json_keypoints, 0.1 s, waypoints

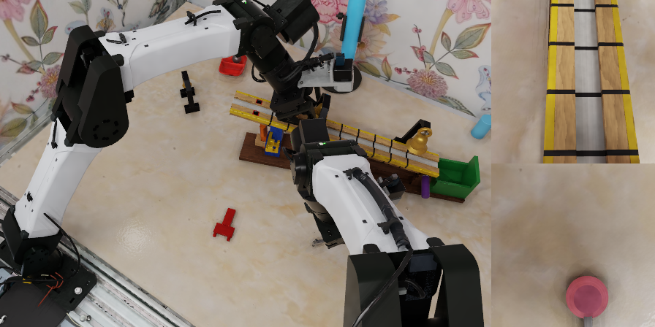R 340 -118 56, 29 -27 -92, -69 -73 0, 55. L 476 22 136, 19 -58 -79, -94 -33 1, 59. Camera -7 -140 714, 46 30 -83, 54 -84 -1
{"right": {"points": [305.7, -85.1, 166.1, 365.8, -90.6, 55.8, 314.3, -145.2, 56.0]}, "left": {"points": [452.3, 90.9, 231.6, 438.5, 8.7, 136.6, 512.8, 34.8, 135.9]}}

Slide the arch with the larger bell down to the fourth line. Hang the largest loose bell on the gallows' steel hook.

{"right": {"points": [304.1, -91.7, 179.7, 344.7, -84.7, 60.8, 325.0, -156.7, 73.9]}, "left": {"points": [444.9, 110.5, 243.2, 433.2, 31.2, 145.5, 507.8, 58.0, 147.0]}}
